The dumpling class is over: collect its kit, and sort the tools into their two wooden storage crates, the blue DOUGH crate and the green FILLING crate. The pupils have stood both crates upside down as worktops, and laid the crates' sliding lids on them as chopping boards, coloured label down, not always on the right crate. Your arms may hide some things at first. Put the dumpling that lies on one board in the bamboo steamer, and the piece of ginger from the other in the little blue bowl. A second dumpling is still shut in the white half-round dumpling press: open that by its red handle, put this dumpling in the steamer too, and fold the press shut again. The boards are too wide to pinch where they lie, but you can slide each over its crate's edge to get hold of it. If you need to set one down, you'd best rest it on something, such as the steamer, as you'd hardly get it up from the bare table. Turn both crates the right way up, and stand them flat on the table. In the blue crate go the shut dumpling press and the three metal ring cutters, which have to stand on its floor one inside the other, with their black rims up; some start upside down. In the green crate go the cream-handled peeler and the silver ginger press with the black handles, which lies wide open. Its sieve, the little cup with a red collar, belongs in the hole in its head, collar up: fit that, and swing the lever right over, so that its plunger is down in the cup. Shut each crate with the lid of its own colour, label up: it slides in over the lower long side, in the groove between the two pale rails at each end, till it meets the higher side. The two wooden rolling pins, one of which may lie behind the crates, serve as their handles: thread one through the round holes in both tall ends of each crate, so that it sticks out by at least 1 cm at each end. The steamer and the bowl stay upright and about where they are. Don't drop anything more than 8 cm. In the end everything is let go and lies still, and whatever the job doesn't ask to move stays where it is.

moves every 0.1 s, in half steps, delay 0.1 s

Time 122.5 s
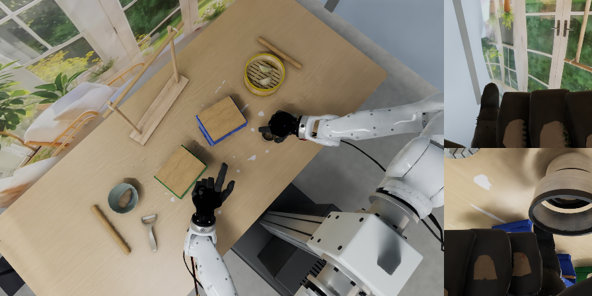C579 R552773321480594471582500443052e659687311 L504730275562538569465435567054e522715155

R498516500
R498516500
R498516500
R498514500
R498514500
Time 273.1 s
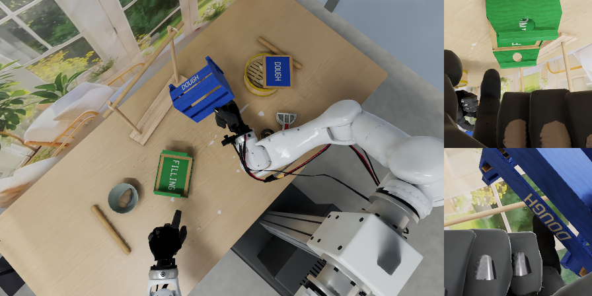C579 R495721331441421515525464410044e599709310 L469738237544581539454483587023e488656134

R511448485536508498490 L508492506
R512448473534508498490 L506492504500502498500
R514446465532506500490 L506492504
R511466477518504501490 L506492504
R510464477518504499490e520516475 L506492504
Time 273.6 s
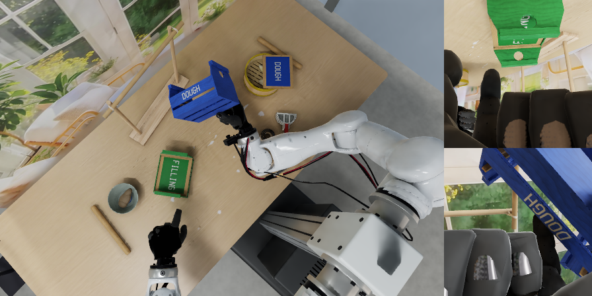C579 R498709324440421494520491402044e605713305 L470737238545581539454484587023e488656134

R510450463530506498490e522516475 L506492504
R512462473520506501490 L506492504
R512462473520504499490 L506492504500502498500
R513448461530504498490 L506492504
R510462471522504499490e520514473 L504494504
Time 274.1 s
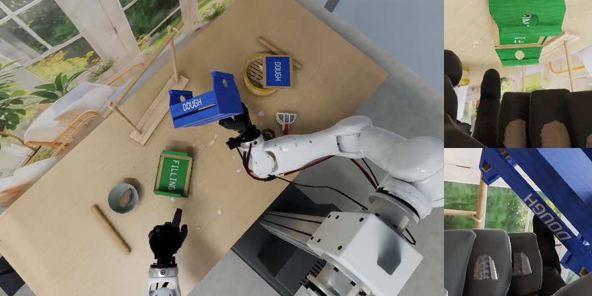C579 R501698315437426477516516403044e609716302 L470737238546580538454484587023e488656134

R510470475522504499490e522518465 L506494504
R514470473528508496490 L506492506
R514468469534508494490 L508490506
R514472469537506492490e527504492 L506492504500502498500
R512482471537506492490e529508484 L504494504
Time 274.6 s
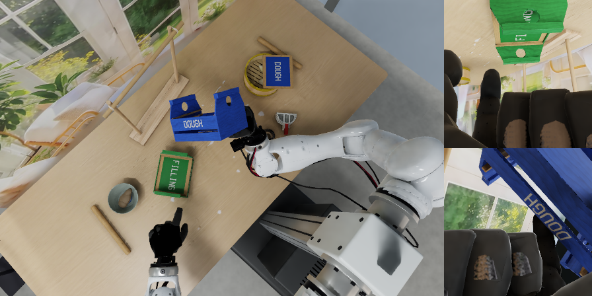C579 R503691305432440458514545412044e615716300 L471736239546580538455485588023e488656134

R515492481533510492490 L504494504
R513500483533508490490 L504494504
R511502483535508488490 L506494504500502498500
R509510483535508486490e531500492 L504492504
R509512485533508488490e531504486 L504494504
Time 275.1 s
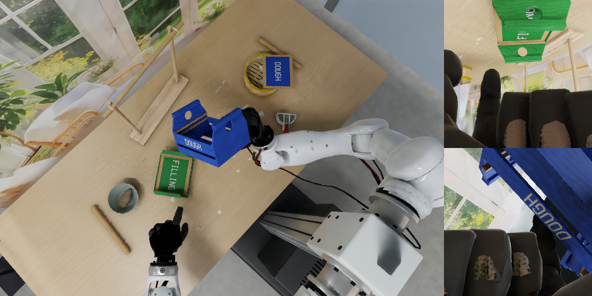C579 R505692300424461448515568428044e621715301 L471735240547580537455485588024e488655134

R512520495531510488490 L506494506
R510524493533510486490 L506494504498500498500
R508530493533510486490 L504492506
R508534493533508484490e526492502 L504492504
R508540495533508482490e528494500 L506492504
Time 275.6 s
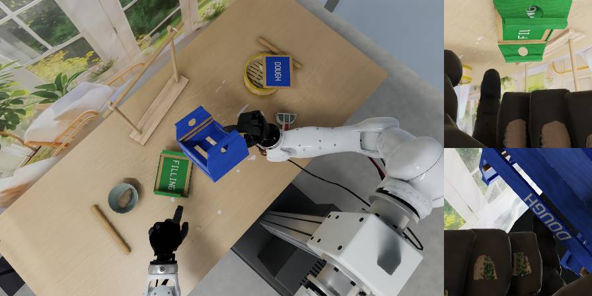C579 R507699297416488447520584450044e627714302 L471734240548580537455487588024e488655134

R510540503531512484490 L506494504500502498500
R508544503531512484490 L506494504
R508546501533510484490 L504494504
R508542499529508486490 L515474523499504492500
R506538500523508487490 L526452540495508486500
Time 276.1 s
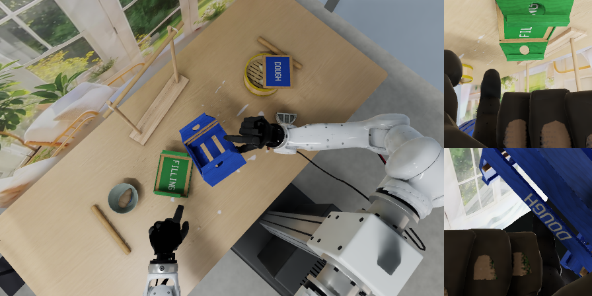C579 R509712297412517456530592474044e633711304 L473731243552578534455491589024e488655134

R504534498521508489490 L531438550497510486500
R504520500512504493490 L520460533500506494500
R504520500512504493490 L520462531498506494500
R504526498519506491490 L526456538495508486500
R504530496521506489490 L531440550497510486500
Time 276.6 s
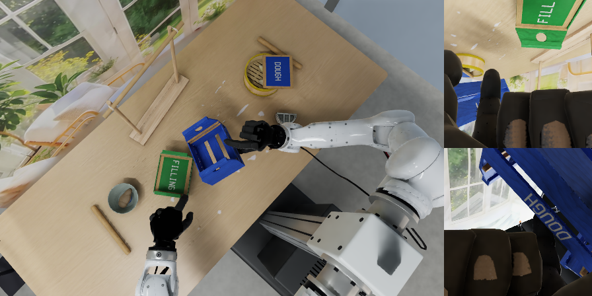C579 R510719297411529464536592486044e635709306 L478722251561574528459499591024e487656136

R504518498512504493490 L520460533499508492500
R504518498512504493490 L522460533501508492500
R504528498521506491490 L526454540497508488500
R504532498521506489490 L525446544497508488500
R502516498510502495490 L526456540497508490500
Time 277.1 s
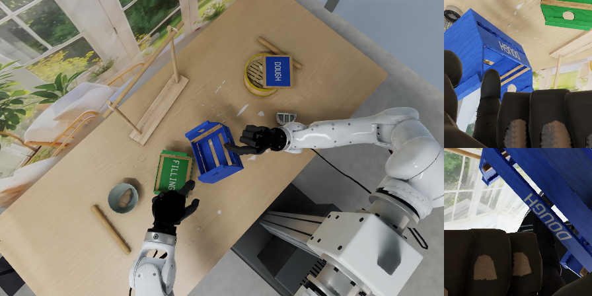C579 R511726297413542474544590498044e637707307 L483711260571567522465507593024e484660140

L522468533497506492500
R500496500 L516476527499506492500
L507486516
L503498514498502496505
L505502516498502496505
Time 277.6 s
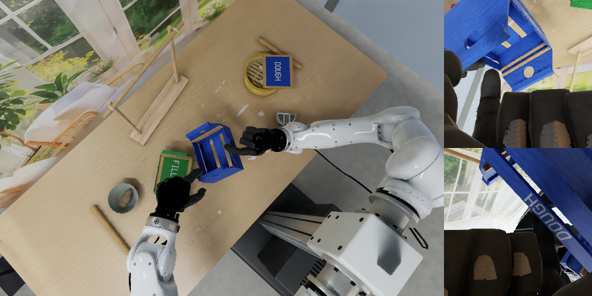C579 R511727297413543474545590499044e638707307 L487706266576563517470511595025e480663145

L505502516498502496500
L501504514498500496500
L501504512498500496500
L503506512498502496500
L503504512498502496500
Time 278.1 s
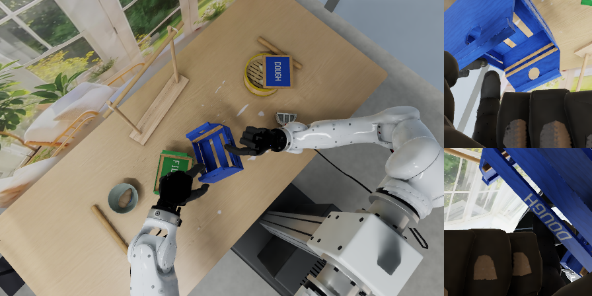C579 R511727297413543474544590499044e638707307 L489706270578560515472513595027e479665148

L501504508
L498502504
L496502500
L496502500
L496502500
L496502500
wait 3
L507508510498498504500
L513514519496496508500
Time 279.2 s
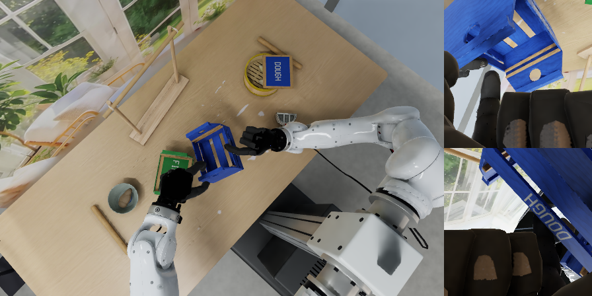C579 R511727297413543474544590499044e638707308 L489708272578560515471514595027e478667150

L519506515
L526504508
L524510504
L526510502
L524508502
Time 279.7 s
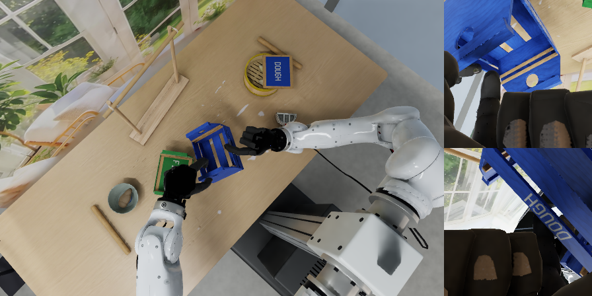C579 R511727297413543474544590499044e638707308 L492711274577562515470515594027e477668152

L522506503
L522506503
L522506501
L520506501
L516502501
